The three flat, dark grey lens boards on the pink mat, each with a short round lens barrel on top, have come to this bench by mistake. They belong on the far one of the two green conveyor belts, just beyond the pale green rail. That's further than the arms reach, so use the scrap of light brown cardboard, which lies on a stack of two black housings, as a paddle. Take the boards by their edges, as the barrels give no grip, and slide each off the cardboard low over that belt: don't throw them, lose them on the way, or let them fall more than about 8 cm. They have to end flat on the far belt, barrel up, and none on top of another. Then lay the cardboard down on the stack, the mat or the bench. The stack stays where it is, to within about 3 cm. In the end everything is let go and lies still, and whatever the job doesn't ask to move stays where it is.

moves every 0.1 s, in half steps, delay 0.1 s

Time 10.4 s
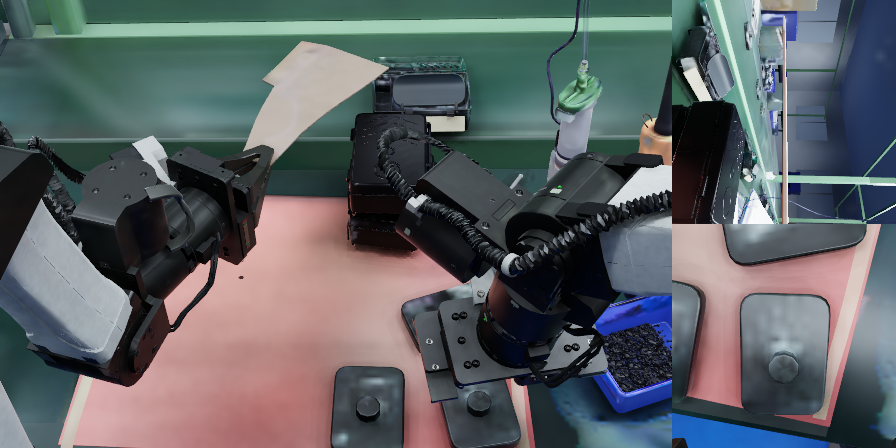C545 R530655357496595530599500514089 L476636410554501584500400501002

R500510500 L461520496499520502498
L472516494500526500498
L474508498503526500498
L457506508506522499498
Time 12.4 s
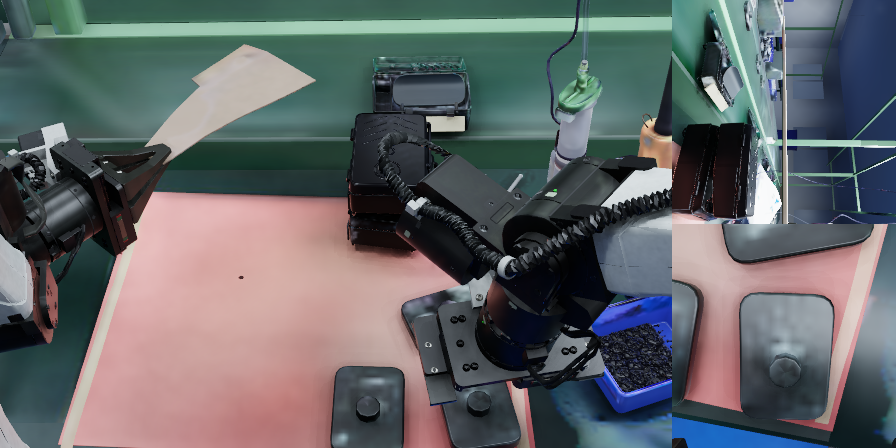C545 R529656357496596529599500514089 L453639415569500572499400500002

L499504502
hold
hold
hold
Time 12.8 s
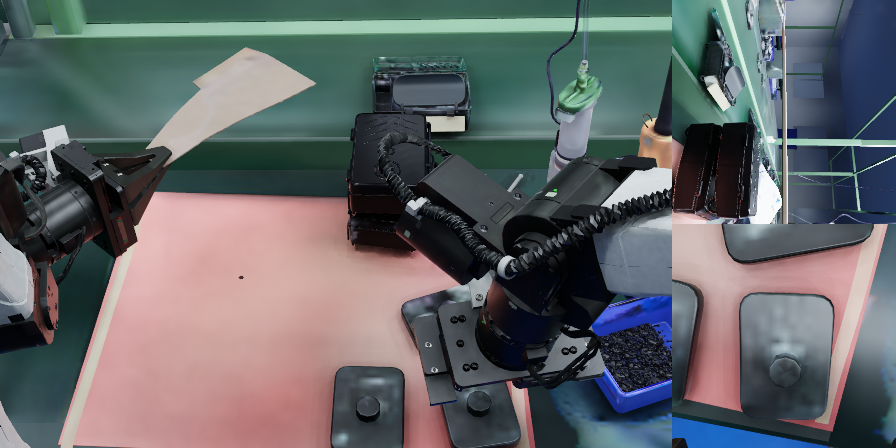C545 R529656357496596529599500514089 L453639415569500572499400500002

hold
hold
R497526508500502500500
R495550514500504500500
R495548514
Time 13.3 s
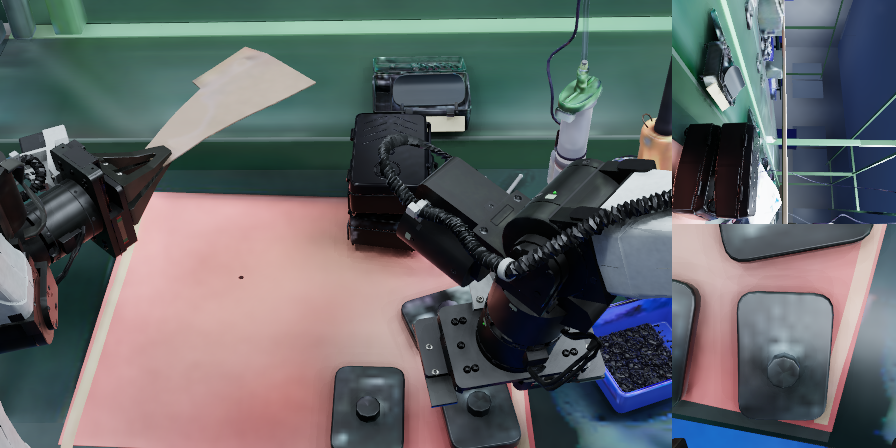C545 R530658357497596528599499513089 L453639415569500572499400501002

R487544521504504505500
R480534527507504508500
R480536527507504508500
R483534523505502506500
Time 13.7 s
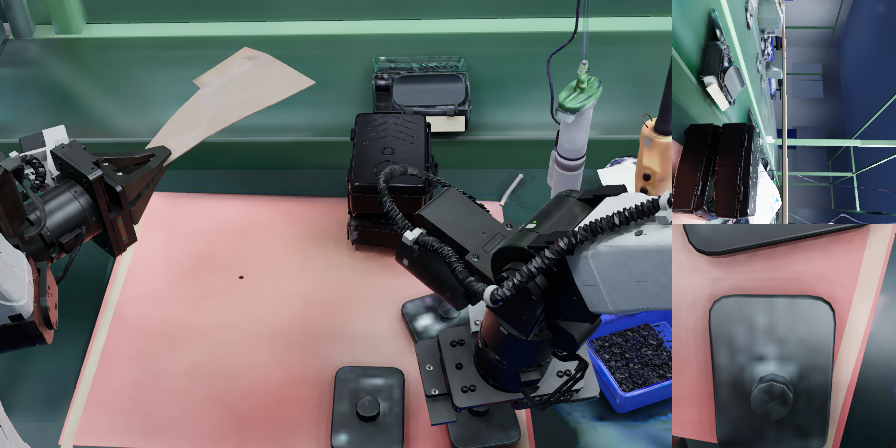C545 R531666358499596527599498512089 L453639415569500572499400501002

R485522521505502506500
R484518518505502506500
R484516518505500506500
R488518513504500505500
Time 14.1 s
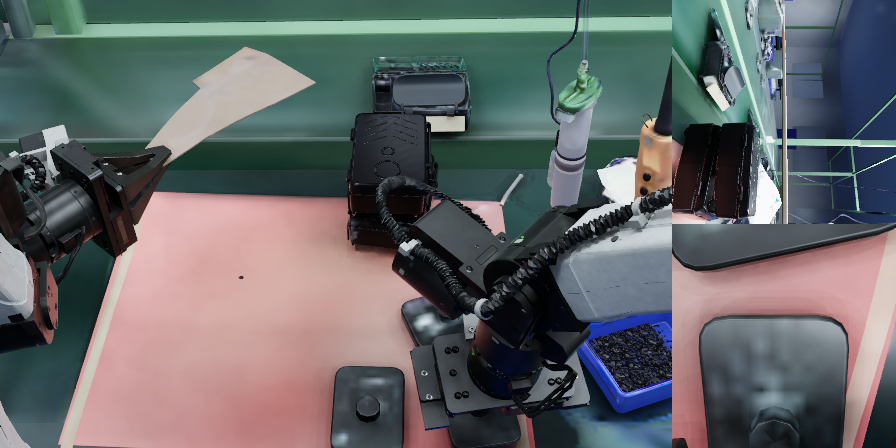C545 R530670360498596528599499510089 L453639415569500572499400501002

R489518515
R488518513
R488516513
R490510510
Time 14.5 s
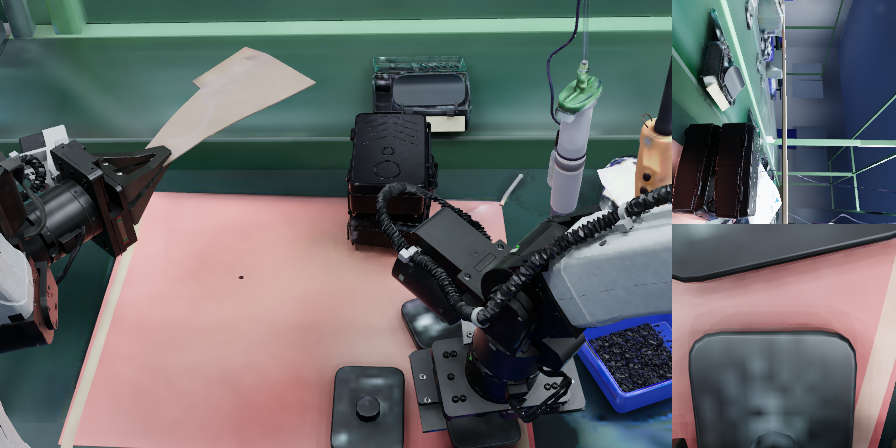C545 R530673361498596528600499509089 L453639415569500572499400501002

R489506509
R490502507
R491502506
R492502504
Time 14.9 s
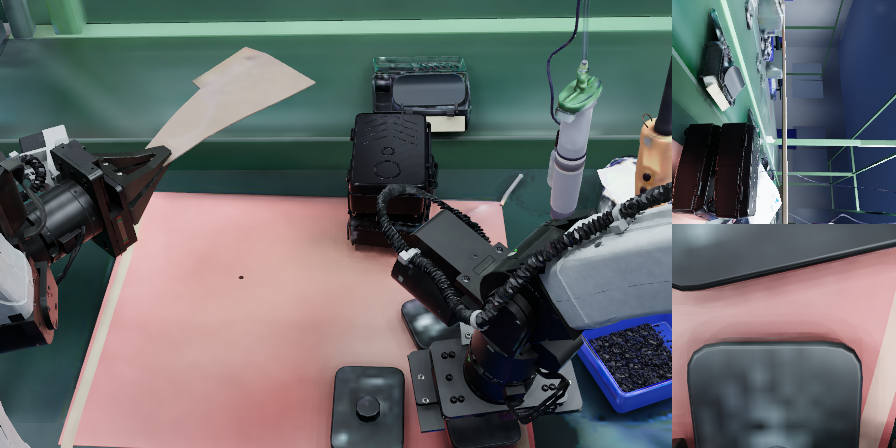C545 R529674361498596529600499509089 L453639415569500572499400501002

R492502504
R493502502
R494502501
hold
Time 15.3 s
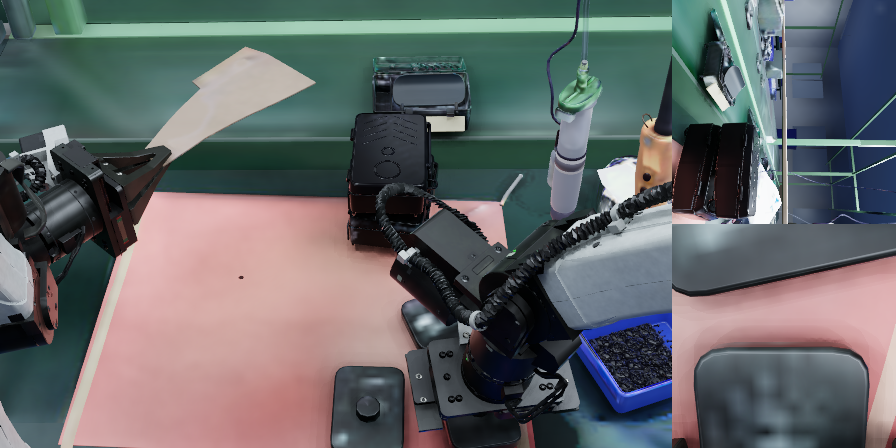C545 R529674362497596529599500510089 L453639415569500572499400501002

hold
hold
hold
R498500499500500500461
R500500500500500500461
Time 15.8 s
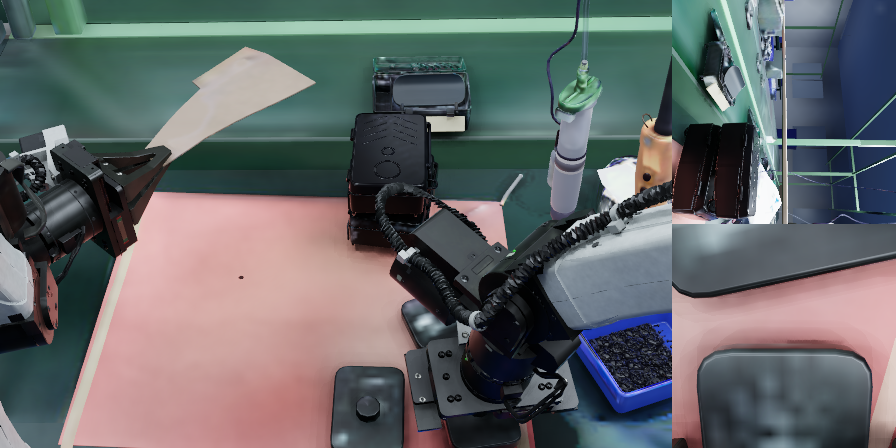C545 R528674362496596529599501510079 L453639415569500572499400501002

R500500500500500500480
R501500498500500497487
R501500498500500497487
R501500498500500497487
R504500501 L505502494500504500498
L508502489500510500498
R503472502 L514502478500516500498
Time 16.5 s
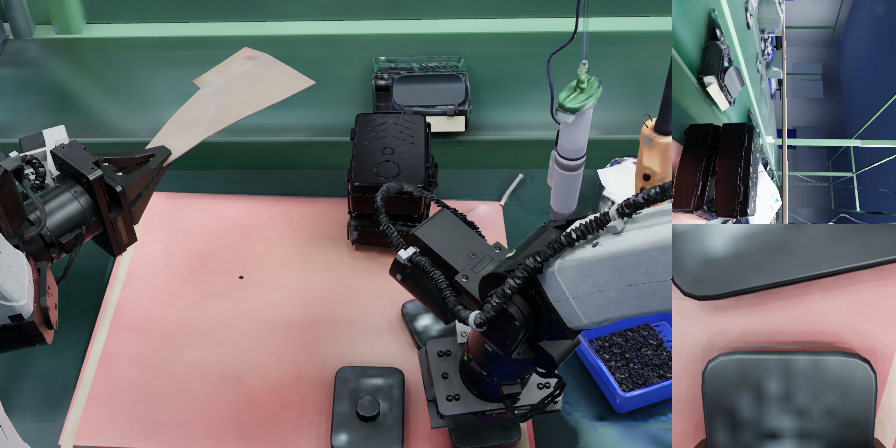C545 R528674362496596529599501510064 L453639415570500572499400501002

R500444503 L520502470500522500498
R493418517502498501490 L523500465502526501498
R484398533505496504490 L524502463502526501498
R482390539505494504490 L524502463502526501498
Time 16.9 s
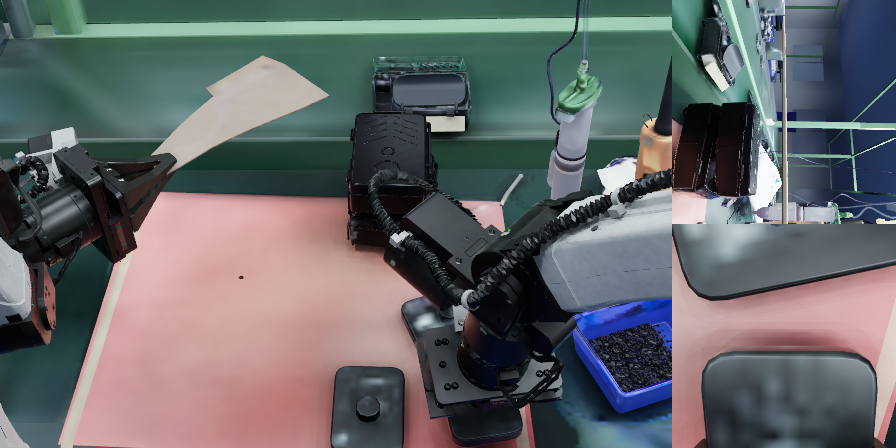C545 R527669363497596528599499511064 L455640412576500566499400501002

R491418526503494502490 L518502471502520501498
R495426524500494500490 L518502471502520501498
R496428526498492499490 L520502470502520501498
R485414541499490502490 L519504467502522501498
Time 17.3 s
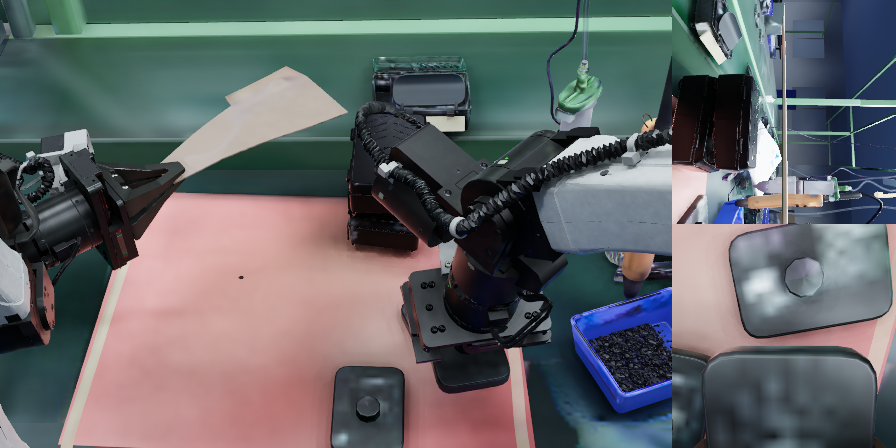C545 R525658369496595530599500513064 L457640409581500558499400501002

R485432534499492502490 L516504472502518501498
R488436531497490500490 L516504472502518501498
R490436527494490498490 L517502470502520501498
R485422538496488499490 L519504467502522501498
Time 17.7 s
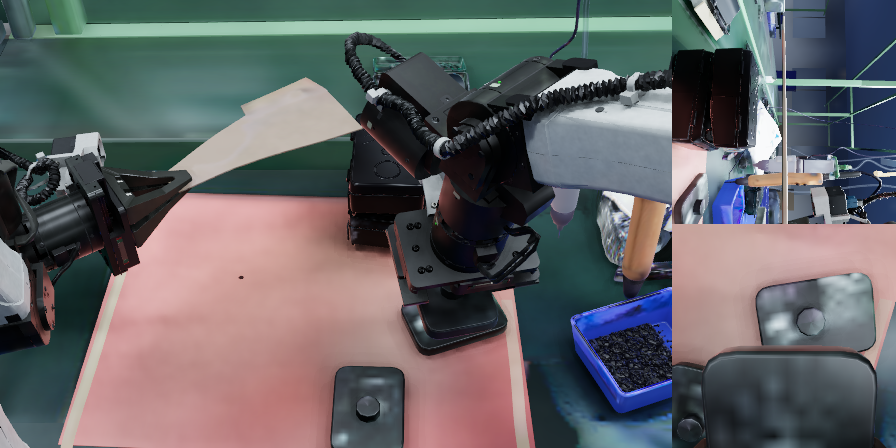C545 R522648376495595530599500516064 L459640406586500551499400501002

R488434531499490502490 L516504472502518501498
R486440532499490502490 L517504473502518501498
R487446535496490499490 L518504471502520501498
R478438553497490500490 L520504470502520501498
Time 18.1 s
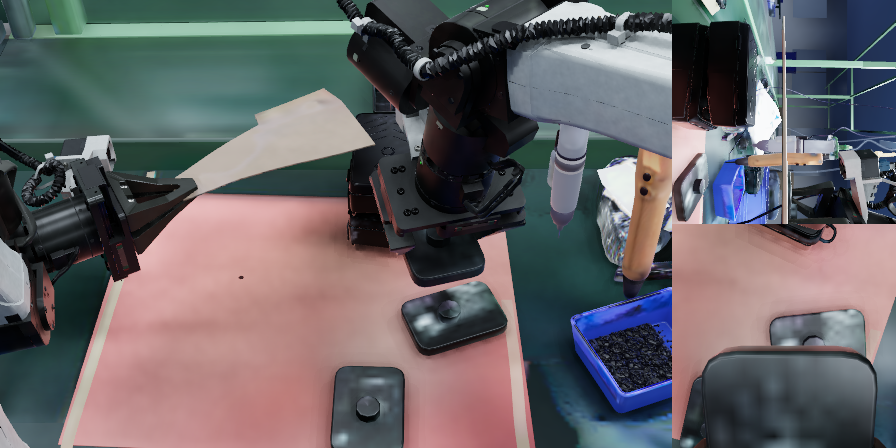C545 R519639383494595530598500520064 L461640403590499544499400502002

R483450540499492502490 L516504475502516501498
R484466543499490502490 L514504478502514501498
R481482546496490499490 L515504479502514501498
R472486569497490500490 L515504479500514500498
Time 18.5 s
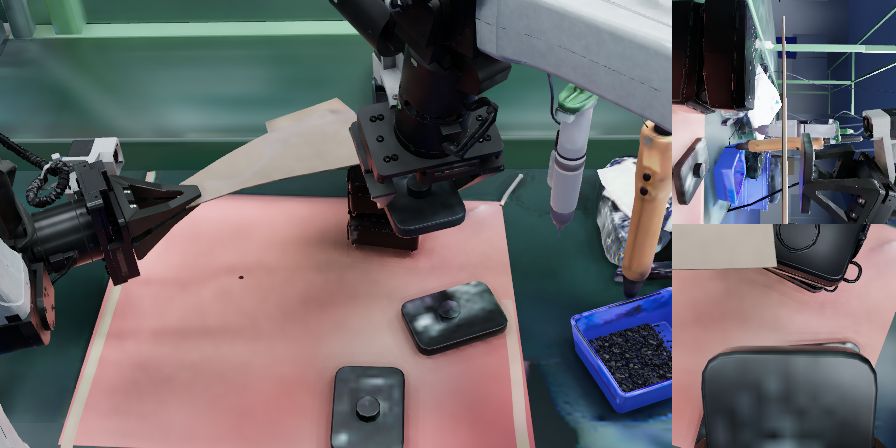C545 R515633392494595530597499523064 L462640401592499539499400501002

R477486555499492502490 L513504482500512500498
R478486551500492503490 L511504485500510500498
R479484546499490502490 L511502488500508500498
R476484554499492504490 L510502490502506501498
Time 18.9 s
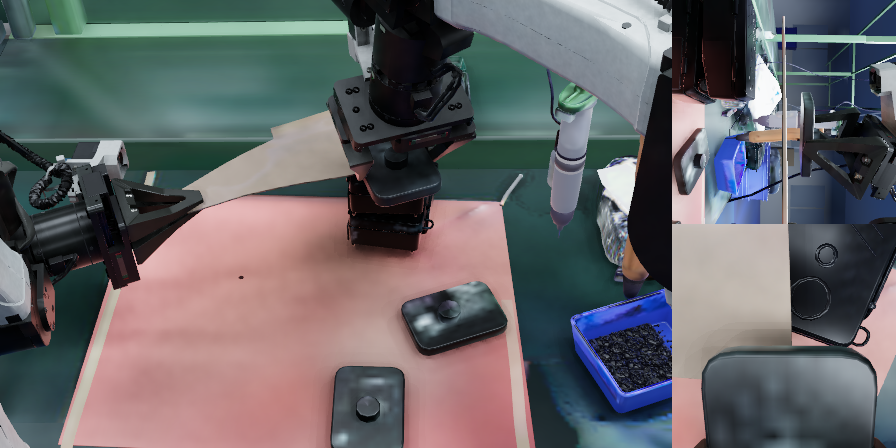C545 R511634402494596528596498526064 L463640399593499536499400501002

R480490547499492504490 L509502491
R488492533498494503490 L509502491
R493496520499494502490 L509502491
R494498515 L508502493
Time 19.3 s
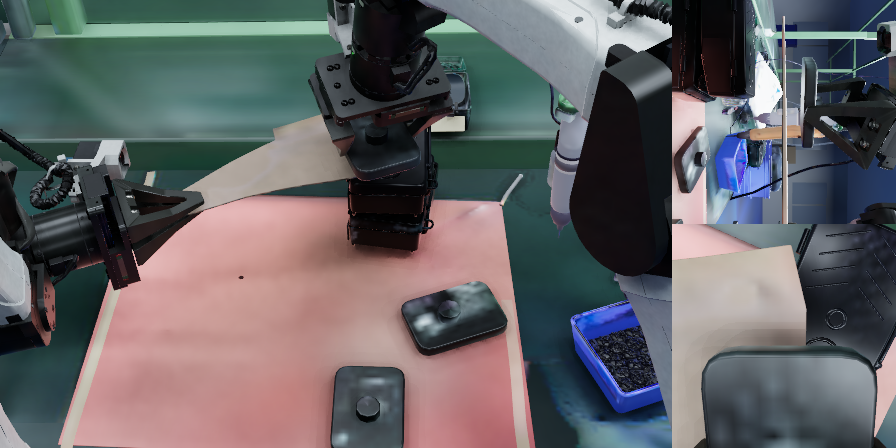C545 R507634411492595529596499529064 L463640399594499535499400500002

R496500509 L505502496
R495500514
R494500515
R494498518501498506490
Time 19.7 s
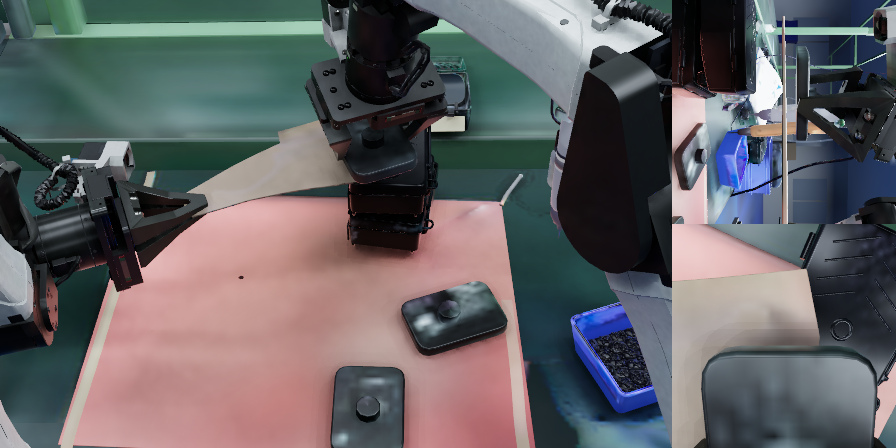C545 R506637412493596527595498530064 L464640398594500534499400500002

R494498518502498507490
R494494515502498507490
R495490511504498505490
R493488510504498505490
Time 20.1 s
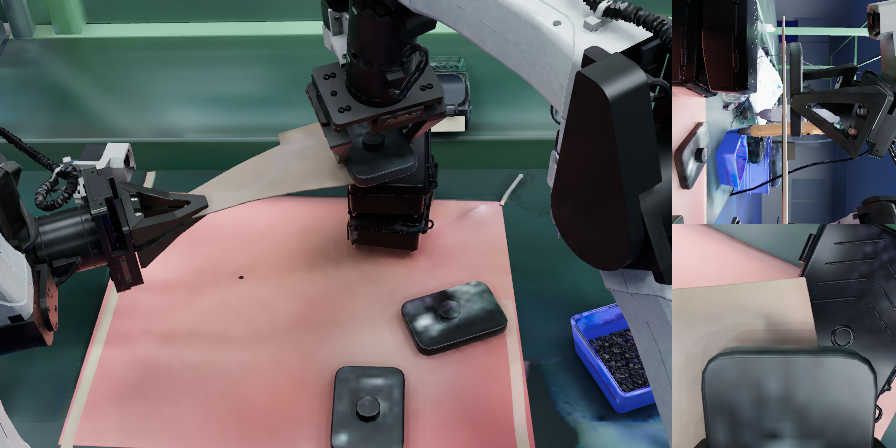C545 R506638412494596526595498531064 L464641398594500534499400501002

R493488510504498505490
R493488510504498505490
R493488510504498505490
R493488510504498505490
R497490508
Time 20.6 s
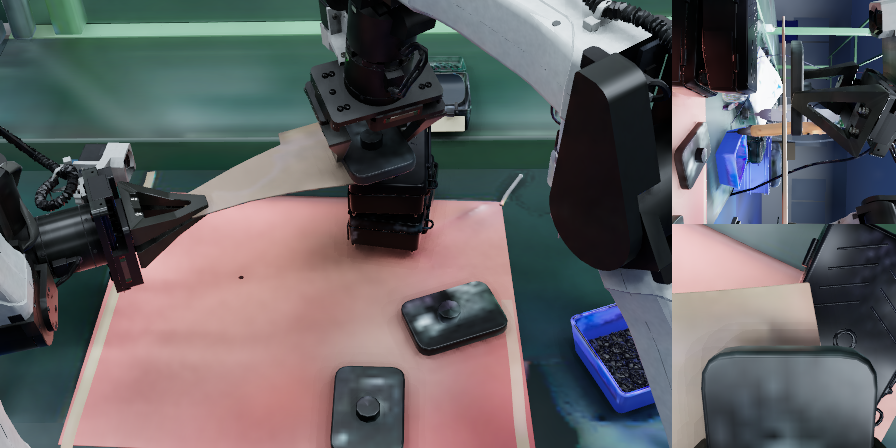C545 R506638413493596527595499532064 L464641398594500534499400501002

R499494504
hold
hold
hold
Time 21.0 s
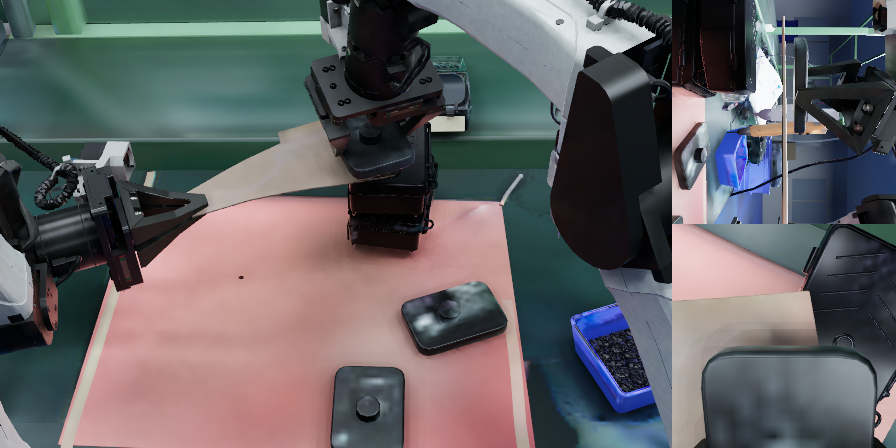C545 R506637414491596527595500532064 L464640398594500534499400501002

hold
R498504506
R497508510
R497512515
R497512518
R497512518
R496506512
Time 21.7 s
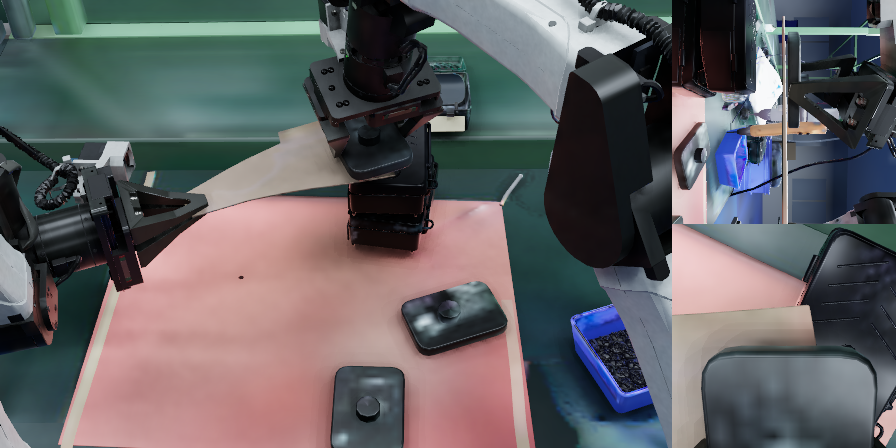C545 R505639415491596527595500532064 L464640398594500534499400501002

R497504508
R499504504
R499504504
R499504504
R499504502
R500504503
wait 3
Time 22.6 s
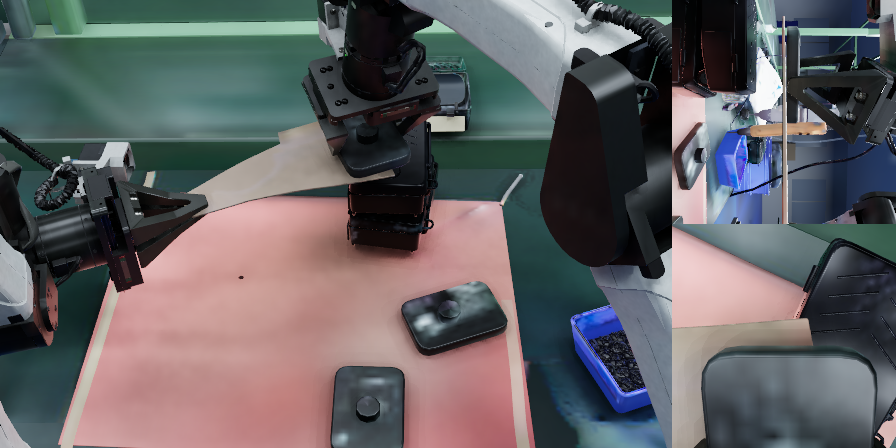C545 R505639416491596527595500532064 L464640398594500534499400501002

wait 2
R500502500500500500525
R500502500500500500525
R501502498498500499518
R504502495
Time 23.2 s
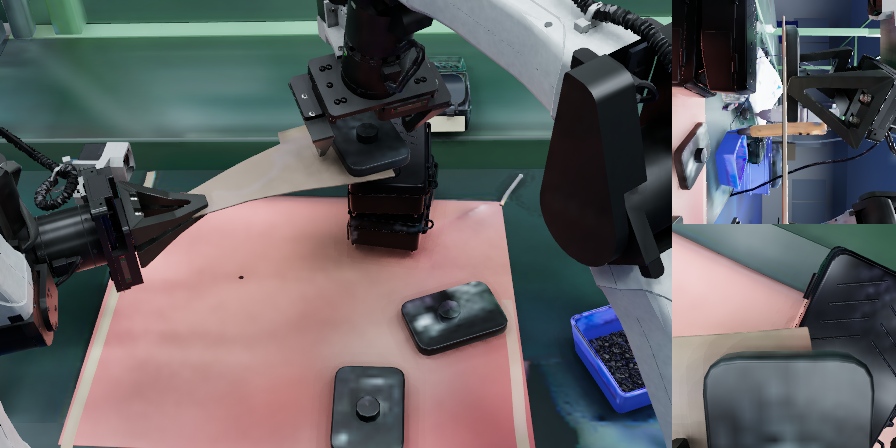C545 R505639417490595528595500532087 L464640398594500534499400501002

R502502494
R502502494
R504490491
R504480488
R505464479498502499500 L487498525500492500498
R505452469 L475498551500482500498
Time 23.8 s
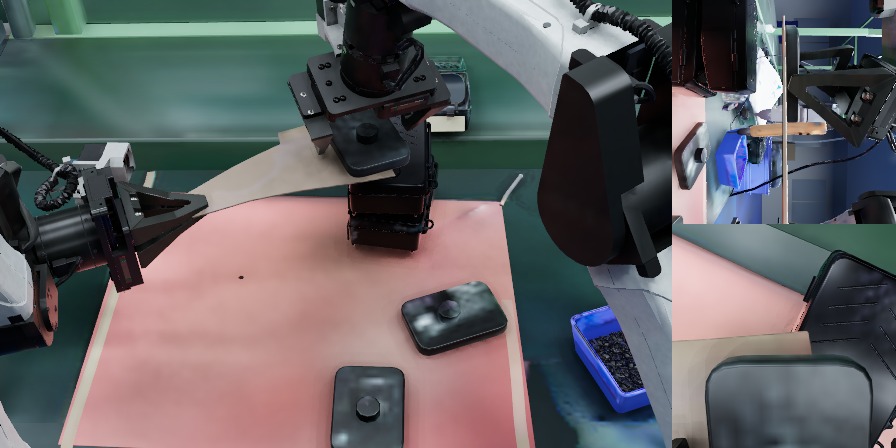C545 R504639418490595529595500532088 L464640398594500534499400501002

R506456455498506499500 L461498578500472500498
R504456444500508500500 L451500598497462500498
R504452436502512501500 L443508609493456500498
R502454440502508501500 L447512593493460500498
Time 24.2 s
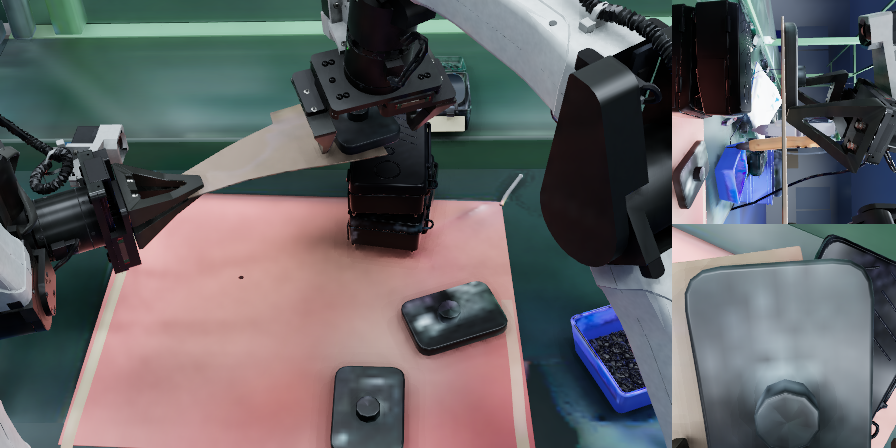C545 R506637414491596526595500530088 L462638404592499539500400498002

R498458442504510501500 L442516596493458500498
R501466441506512502500 L442524596488458499498
R504470436506514502500 L435524609488454499498
R500462456510512503500 L442522589491460499498
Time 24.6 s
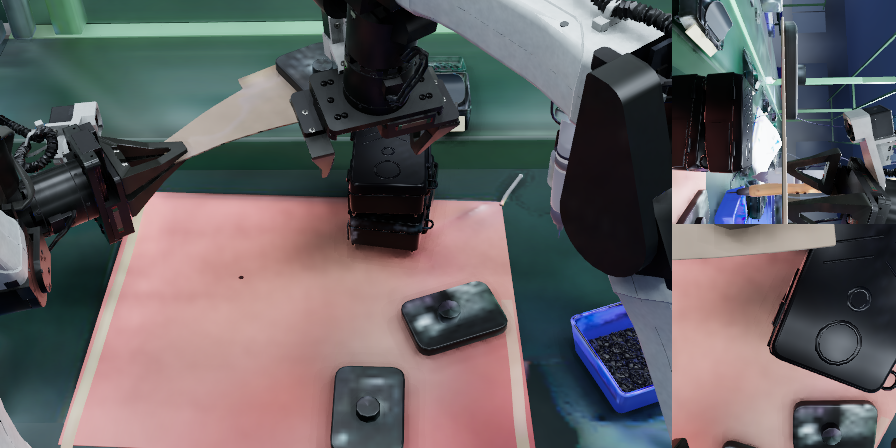C545 R506638405494597522596500528088 L457637415585499552500400498002

R494458464515514506500 L440524590493460500498
R496464462516514505500 L439526594490458500498
R498470449513516502500 L431522608490454500498
R496466462515512503500 L441520588493462500498
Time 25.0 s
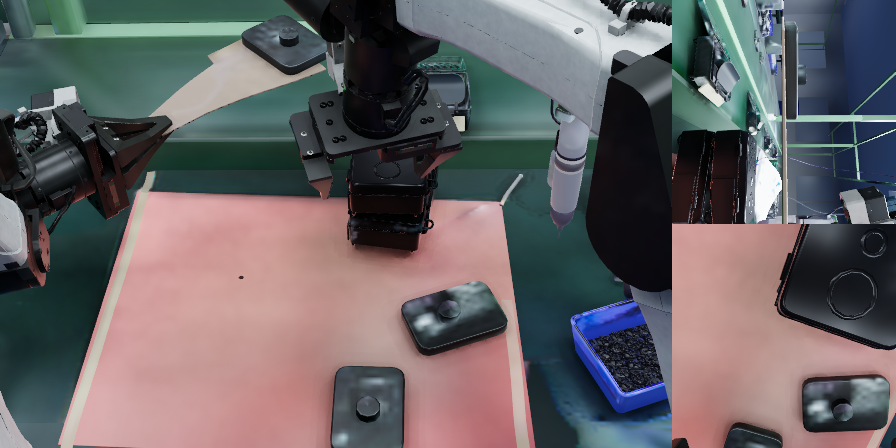C545 R506638399495597522597500524088 L451637426577500564501400499002

R496466465515514506500 L442526586492460501498
R498470462514516505500 L441530591490458500498
R501472451514516505500 L438530606492454501498
R497476446514516505500 L440532612490452503498
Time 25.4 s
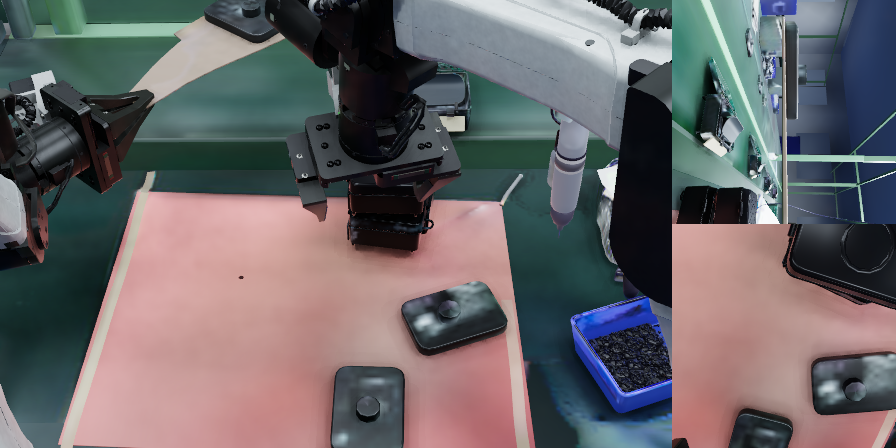C545 R505639392496597522598499520088 L445637437566501575501400501002

R498480444514518505500 L450540612488452503498
R500480453514518505500 L458542605485454504498
R500488456514518505500 L458546605485452504498
R502492457514518505500 L455550606484450505498
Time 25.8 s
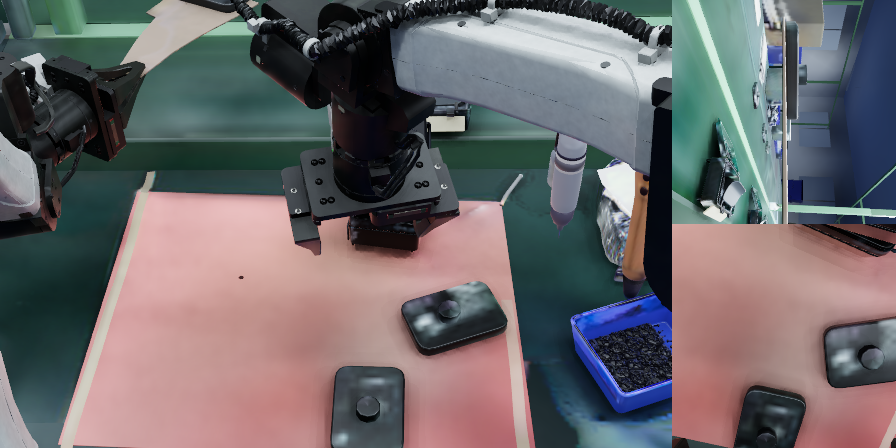C545 R504641384498597523599499515088 L441638451551504586501400504002

R502494460515518503500 L454550600484452505498
R499496460514518505500 L452552599484452505498
R499498460515518506500 L451552601484450505498
R503500462515518506500 L452550596485452507498
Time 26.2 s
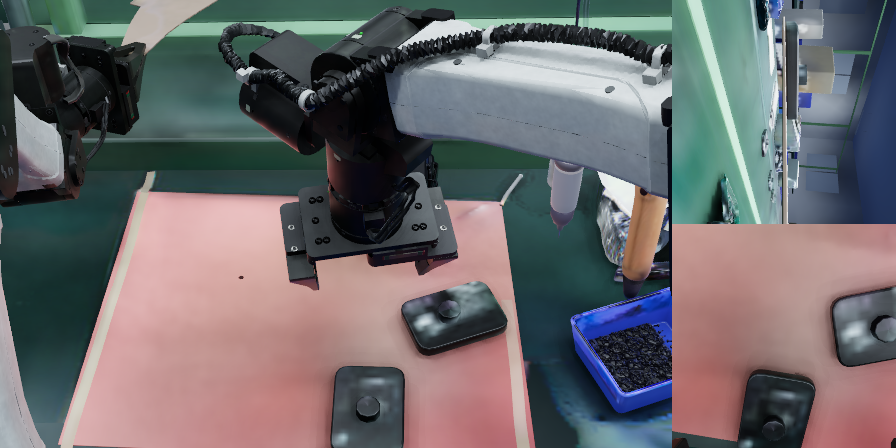C545 R504646376500597523599498510088 L438641464535510593501400510002

R503500462515516506500 L453552595484452505498
R502500464515518506500 L453554595484450505498
R500500466514516505500 L453554592485452504498
R500500466514516505500 L456556591483458503498
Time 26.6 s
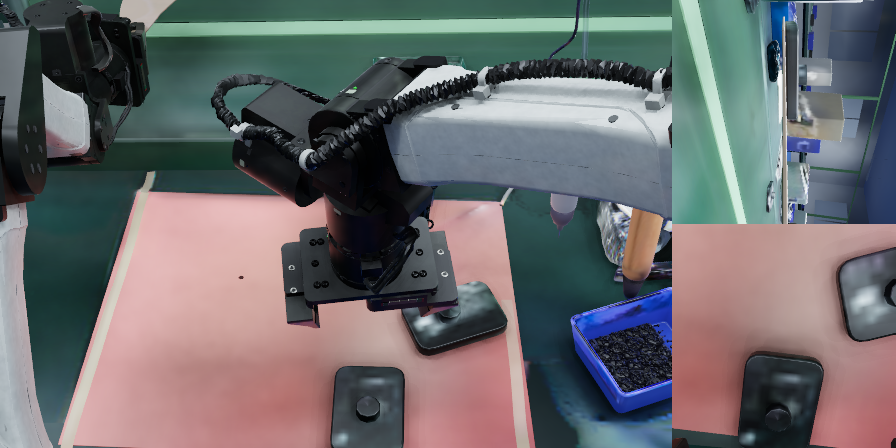C545 R504651369501597523600497505088 L435643478517514597502401514002

R500502466514516505500 L458558591482464501498
R503502465514516505500 L458558591480468503498
R503502465512516507500 L464560590479474502498
R504500468514516508500 L471566583479480502498
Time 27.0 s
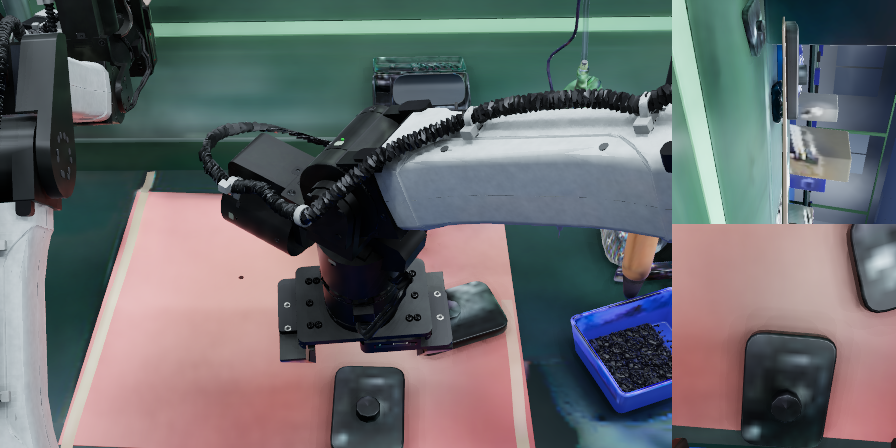C545 R503656363502597524600497501088 L432644493504518598500402518002

R504496474514516508500 L477570572477486501498
R503488485512512507500 L481574546479488502498
R504486488512512507500 L482584531477490501498
R504486488514510505500 L484586525477490501498
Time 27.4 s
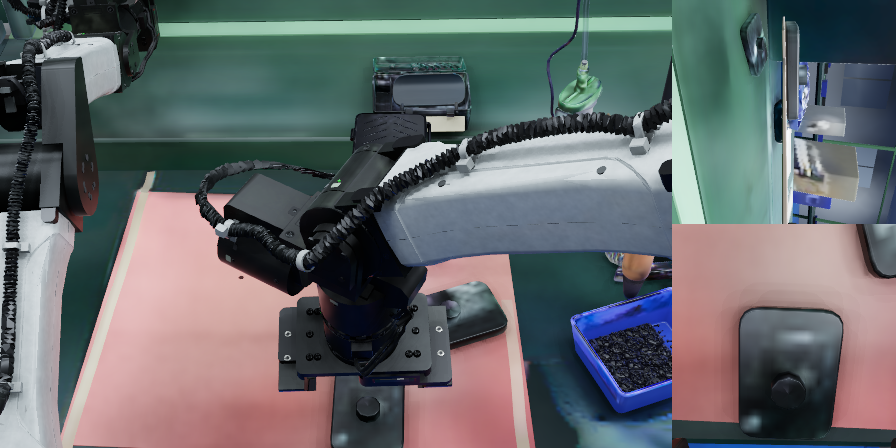C545 R503659359503597524600498496088 L431646504501522598500402522002

R506490482512510504500 L486582527482492501498
R505486486512508504500 L486574519484492501498
R506480495512506504500 L486574509484492501498
R508478499512506504500 L486570505486492502498
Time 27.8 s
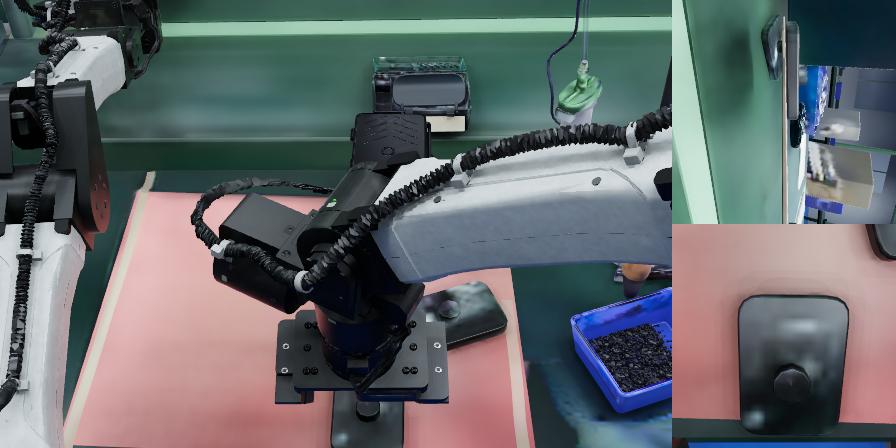C545 R502661357503597525600499494088 L431651507501528596500404528002

R508476499512504504500 L486566505487492501498
R508478499510504503500 L485564507489492502498
R510476497510504503500 L486562505490492503498
R508480499509504501500 L485566504489492502498
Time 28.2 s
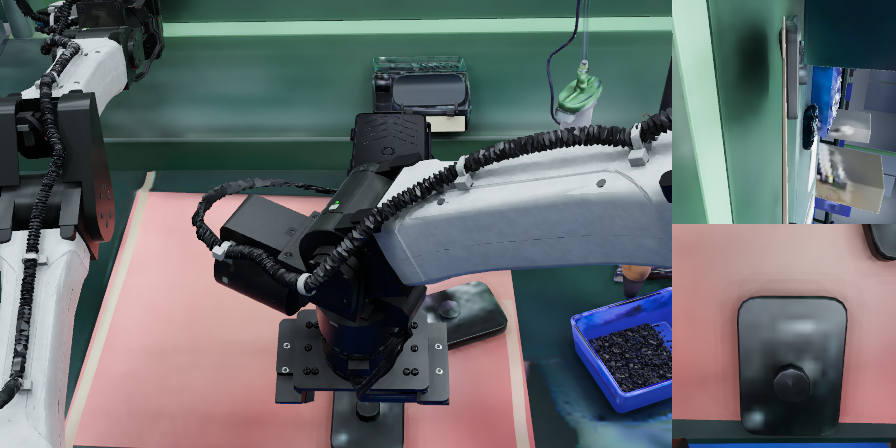C545 R502660357502596526600500493088 L431654508501531595499405531002

R507488500506502499500 L486560502492492501498
R507498500 L486552502493492502498
R507504498 L486548502494492501498
R505504496 L486544502496492502498
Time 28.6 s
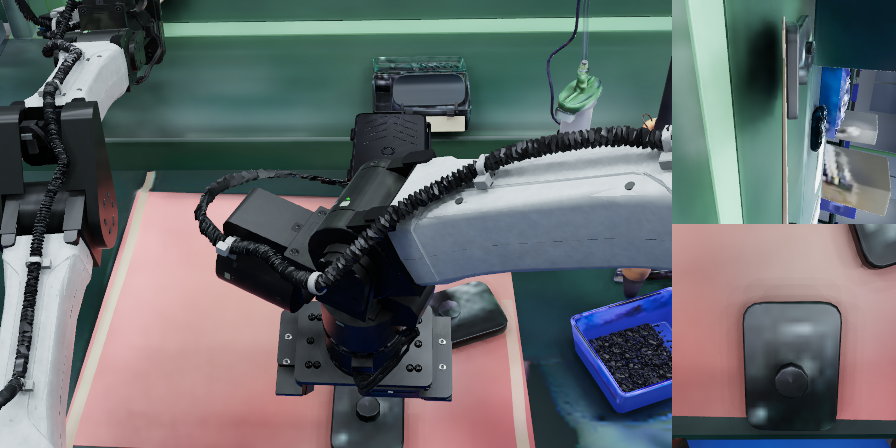C545 R503657357501595530600502491088 L431656508501533594499406533002

R504502495 L486542502496492502498
R502502497 L486542502496492502498
R504502498 L487538501496492502498
L490526500497494500498
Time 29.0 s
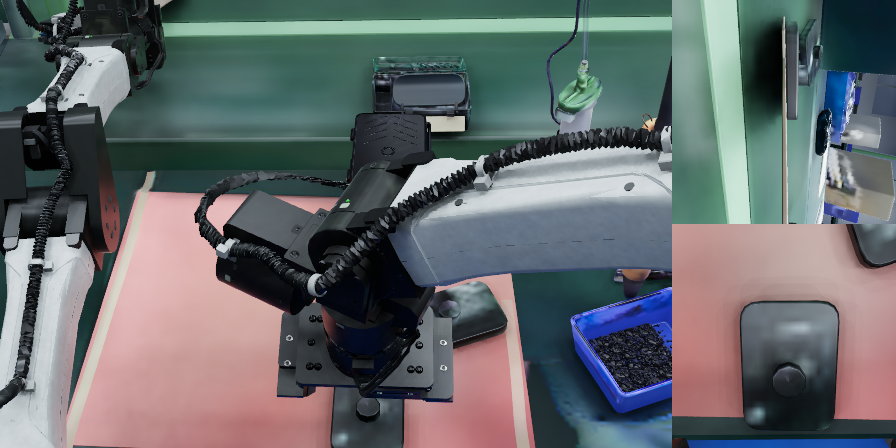C545 R503658357502595530600501491088 L430659508499534594499406534002

L491520499
L491518499
L491518499
L492518497
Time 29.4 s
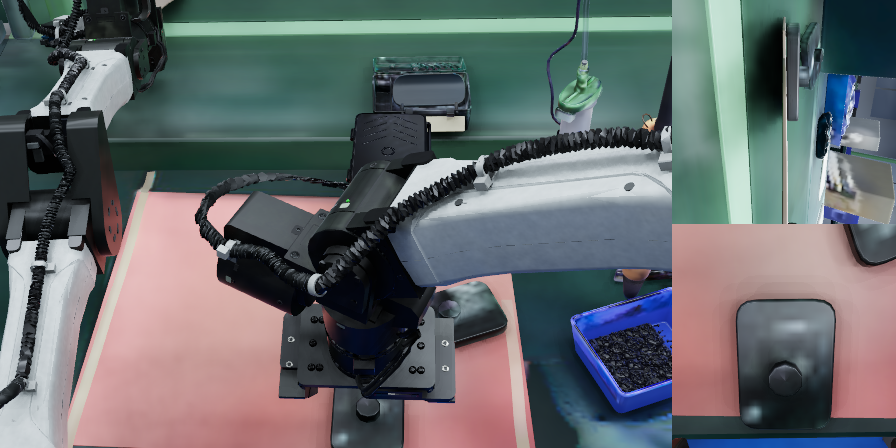C545 R503658357502595530600500491088 L430659508498534594499406534002

L492516497
L495516496
L498516496
L498516496
L498514496
L498516496
L500514497
L500514497
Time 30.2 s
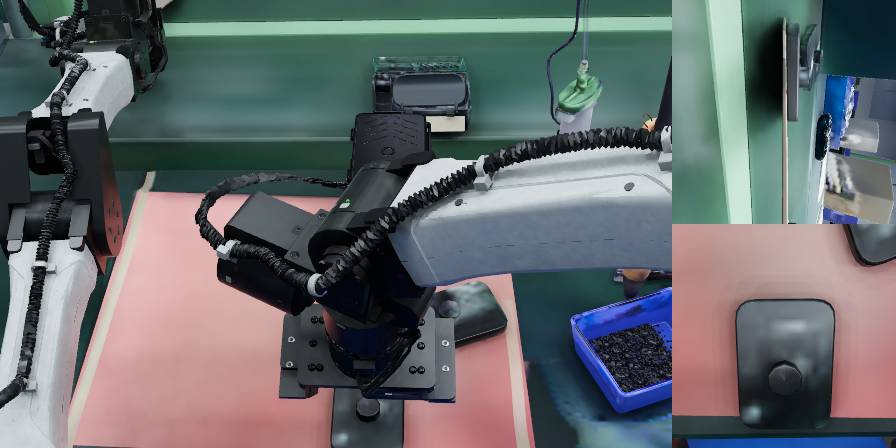C545 R503658357502595530600500491088 L430660508498533594499406533002

L500514497
L500512497
L500512497
L500512497
L500512497
L500512497
L500512497
L500510497
L500508497
L500508497
L500508497
L500508497
L500506497
L501506498
L500508497
L500506497
L501508498
L500506497
L500506497
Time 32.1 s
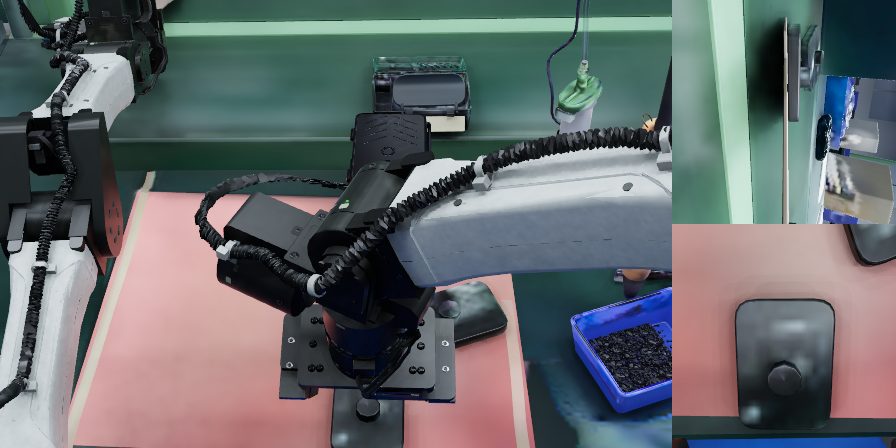C545 R504658357503595530600500492088 L430660508497533594499406533002

R499512502 L501496481492500501498
R498524503 L502486464484500501498
R497542508 L502468450477500501498
R496558512500502503500 L504454441474500498497
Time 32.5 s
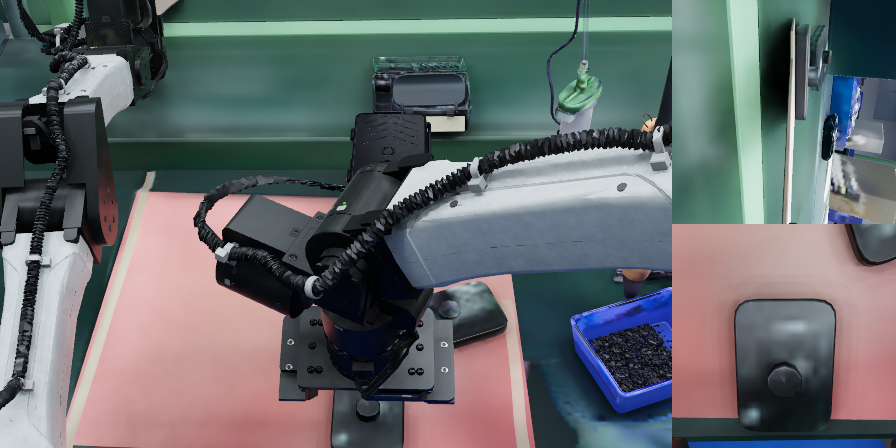C545 R503659357503595530600499492088 L430661506497535593500406535003

R501564513 L503462431477502498498
R500562517 L503468421481502499498
R498546516502502507500 L505466419493502500497
R495534514502500507500 L503468431503502500497
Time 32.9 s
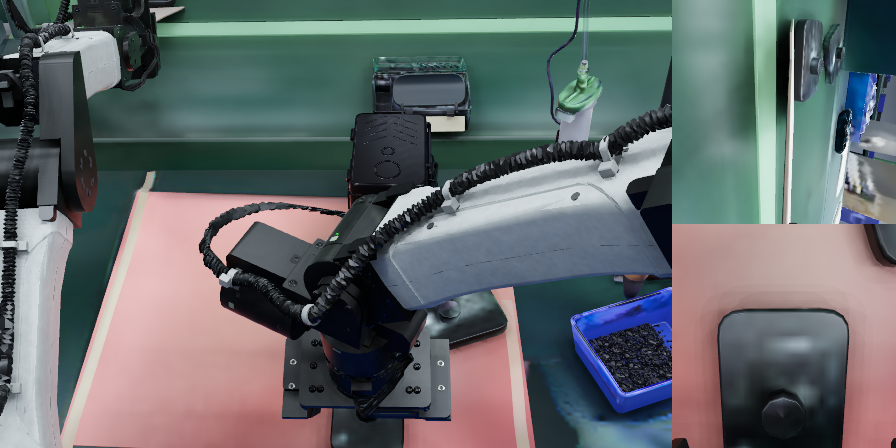C545 R504667358504596529600498492088 L430657495497544590499410544003

R496526509 L504466446510502500497
R497524508 L504464461513502499498
R502522504 L503460472511500498497
R505522504 L502456477510500497498
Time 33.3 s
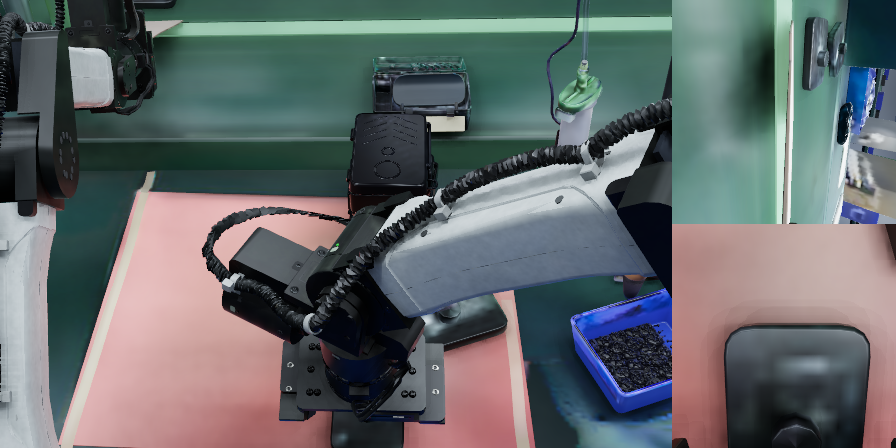C545 R502670360502595530600500492088 L430657486497543590500410543003

R506520505 L503452480511500498498
R508522503 L503450482511502498498
R508522503 L503448482511502498498
R506522502 L503446485511502498498
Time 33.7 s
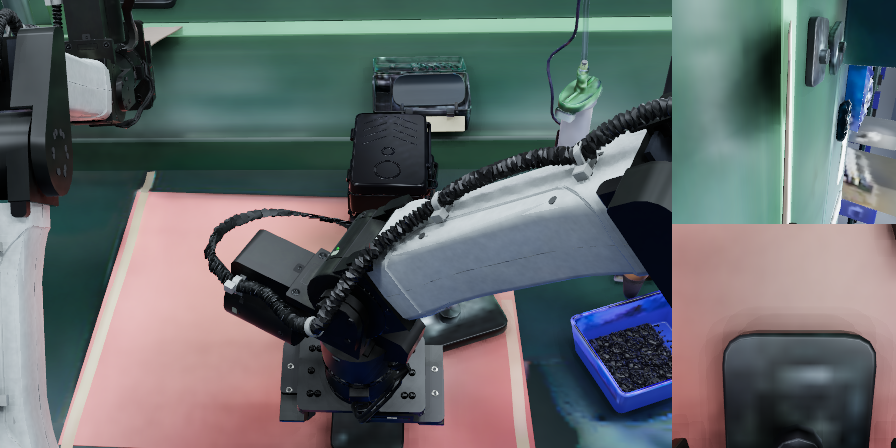C545 R502671360502595530600500492088 L431657482497541591500409541002

R506522502 L503442485514500498498
R506520502 L503442490514502498498
R507518500 L502442494514502498498
R507514500 L502440501511502498498
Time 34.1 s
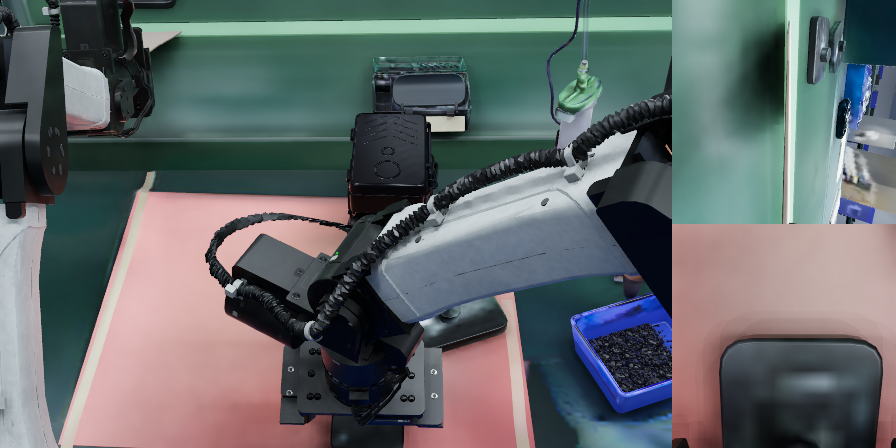C545 R502673360502595530600500492088 L431657480497540591500409540002

R507514500 L502440504511502498498
R507514500 L502440504511502498498
R508514499 L502440504511502498498
R507510500 L502440504511502498498
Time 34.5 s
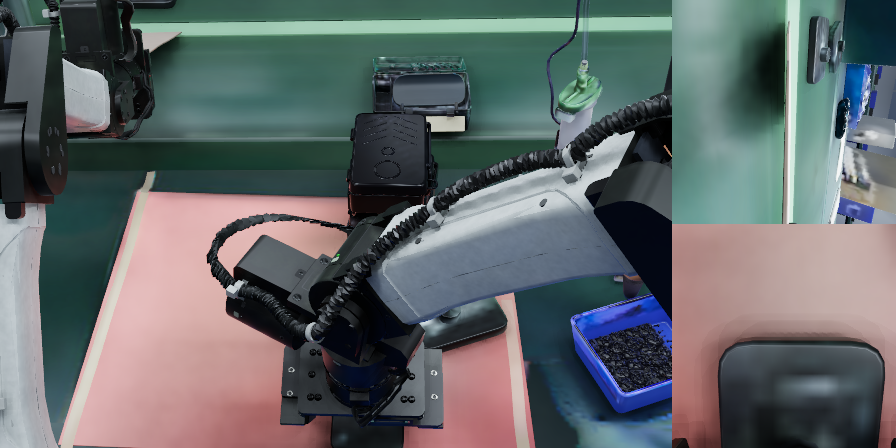C545 R502673361502595530600501492088 L431657479497540592500408540002

R503506500 L502442504511502498498
L502444507513502499498
L503450510513502499498
L503454512514502501498
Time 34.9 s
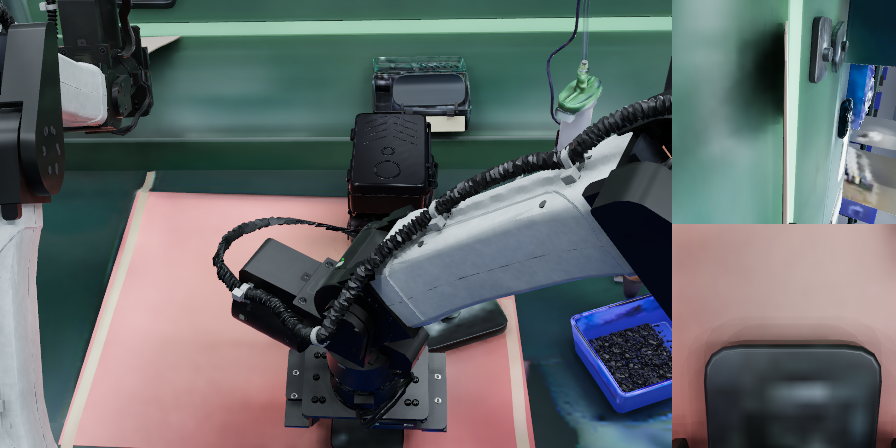C545 R503674361502595530600501492088 L431656478497542591499409542002

L503458512514502501498
L502458514514502501498
L501458513514500501498
L501460513514500501498
L501462513514500501498
L501466513513500499498
